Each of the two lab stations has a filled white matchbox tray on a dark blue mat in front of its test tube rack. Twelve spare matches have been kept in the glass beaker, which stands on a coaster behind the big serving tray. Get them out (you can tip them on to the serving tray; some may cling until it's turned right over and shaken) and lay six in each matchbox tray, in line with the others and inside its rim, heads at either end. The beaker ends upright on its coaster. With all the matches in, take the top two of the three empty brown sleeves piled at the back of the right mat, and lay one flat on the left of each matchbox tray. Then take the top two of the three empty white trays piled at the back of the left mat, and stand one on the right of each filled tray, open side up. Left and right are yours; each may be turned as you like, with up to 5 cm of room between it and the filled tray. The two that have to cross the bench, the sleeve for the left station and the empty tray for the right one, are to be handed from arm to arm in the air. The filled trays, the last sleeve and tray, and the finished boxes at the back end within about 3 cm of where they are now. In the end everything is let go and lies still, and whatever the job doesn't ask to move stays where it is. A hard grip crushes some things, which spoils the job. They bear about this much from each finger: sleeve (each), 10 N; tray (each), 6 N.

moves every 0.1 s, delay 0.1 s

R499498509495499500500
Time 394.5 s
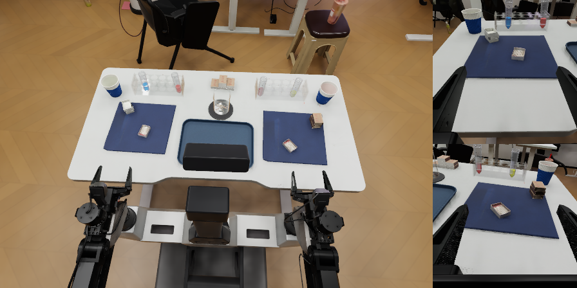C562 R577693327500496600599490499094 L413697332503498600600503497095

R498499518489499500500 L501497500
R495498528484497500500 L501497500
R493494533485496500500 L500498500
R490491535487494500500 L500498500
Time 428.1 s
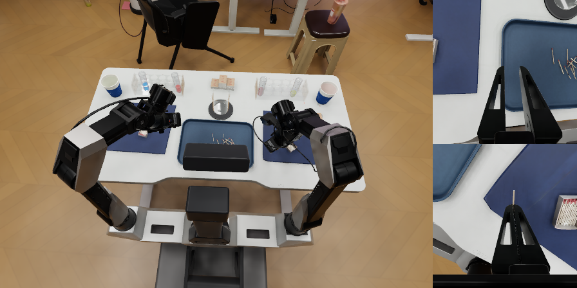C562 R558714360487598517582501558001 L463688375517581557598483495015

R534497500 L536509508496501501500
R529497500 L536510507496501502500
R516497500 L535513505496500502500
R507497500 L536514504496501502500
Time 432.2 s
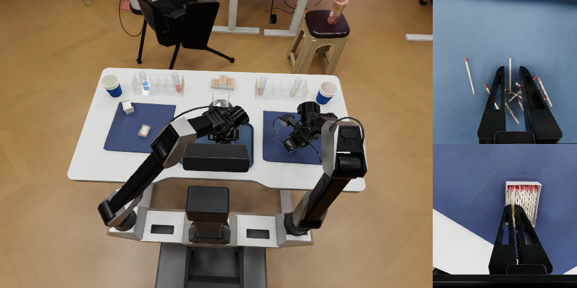C562 R574722365487597519581499558009 L508726379506590543600495497015

R500500500 L500506498
R500493500 L499506499
R500487500 L499506499
R505485503 L499506499
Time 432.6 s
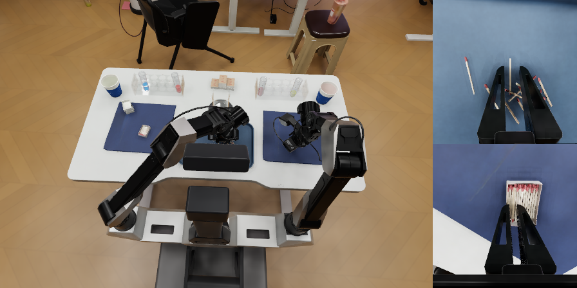C562 R574720365487598518582500558007 L508726379506590543600495497015

R511487505 L499506498
R514488506 L500506499
R514489506 L499506499
R512491505 L500506499
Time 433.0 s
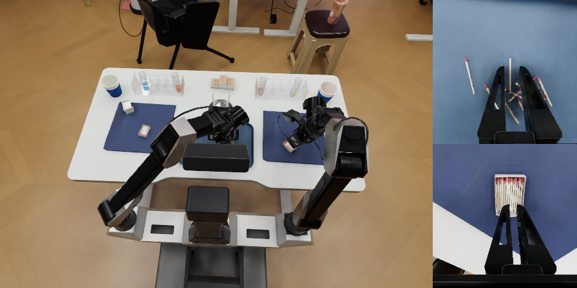C562 R579716367488597519582499557007 L508726379506590543600495497015

R510493504 L500506499
R506496502 L499506499
R505496502 L499506499
R506496502 L500506499
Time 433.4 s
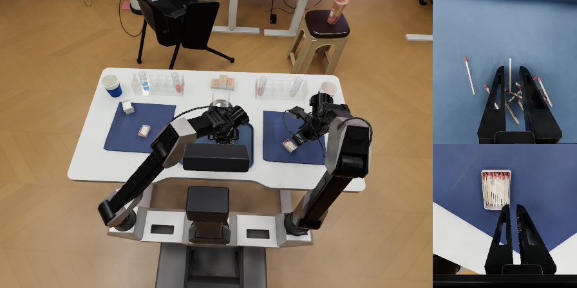C562 R581714368488597519582499557007 L508726379506590543600495497015

R507496503 L499506499
R506496503 L499506499
R504497502 L499506498
R502499501 L500506499
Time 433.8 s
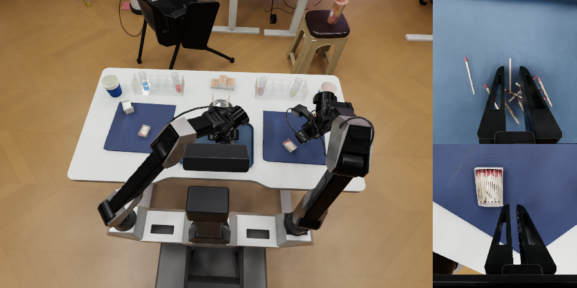C562 R583712369488597519582499557007 L508726379506590543600495497015

R501500500 L499506499
L500506499
L499506499
L499506499
L500506499
L499506499
L499506499
R490500499 L499504499499500501485
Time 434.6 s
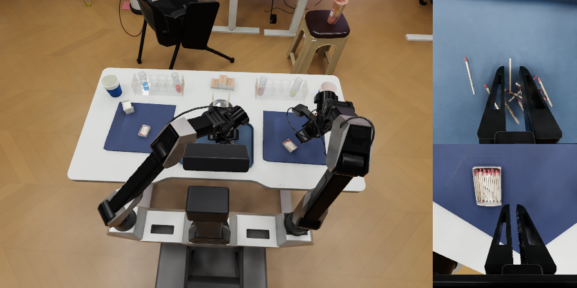C562 R583712369488597519582499557007 L508726379506590543600495497015

R480500498500501500500 L499503499499500501485
R469501497 L500502499499500501495
R464501497501501500500 L501502499
R461500496501501500507 L501496498
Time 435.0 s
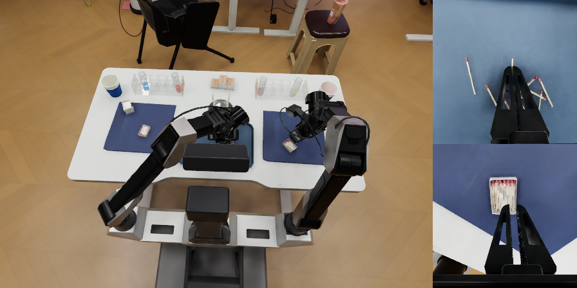C562 R574713369487597518584501554007 L508726379505590543600496498000

R461499496501501499507 L501490497
R461500496501501499505 L500481497
R460500497 L500474500501502499500
R460500497501500500500 L495466502502503498500
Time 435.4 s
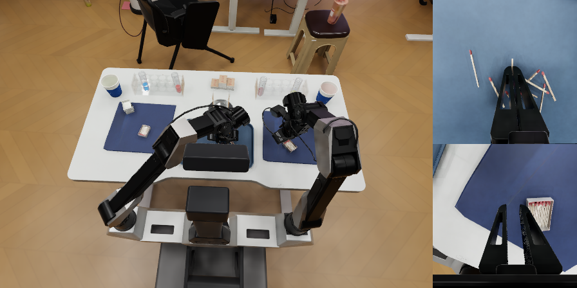C562 R559713368488598519586501551014 L507724377503591541600499497000

R461500497 L487463502502503498500
R461501498501501500500 L475469502502503498500
R460501498 L467475503502502498500
R460501498501501500500 L461487500500501500500
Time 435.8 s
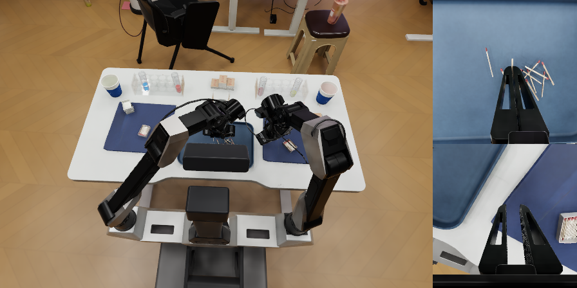C562 R544714367488597519587501549014 L500715377506591541600497491000

R460501497 L461492500501502500500
R461502496501501500500 L461494500
R461502496 L460493499501501500500
R466501497500501499500 L461492499501502499500
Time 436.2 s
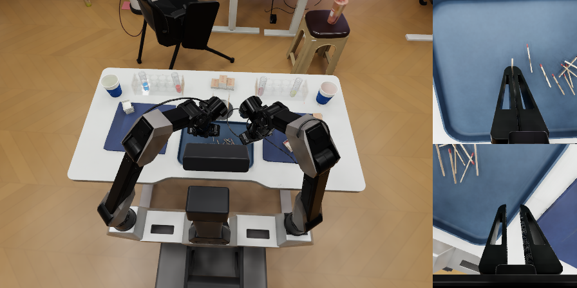C562 R529714366488597520589501546014 L486715377506591541599499488000

R470501498 L461492500
R483501499 L461492500502501499500
R493500499 L461493500502502500500
L462493500
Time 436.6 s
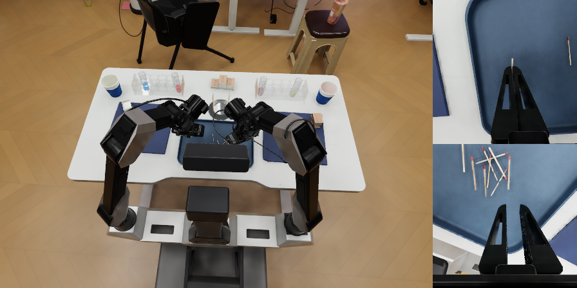C562 R521715366489597520588501547014 L472715377507591540599499484000

L461493500501501499500
L462493501502501499500
L461493501502501500500
L462494500
